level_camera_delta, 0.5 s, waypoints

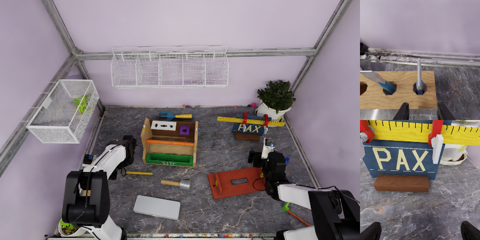R 382 786 449, 15 39 91, 99 -6 -13, 89. L -369 761 334, -81 59 -6, -8 -1 100, 30. Camera 872, -1 77 64, 100 2 0

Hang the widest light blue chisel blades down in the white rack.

L467521493499500502501
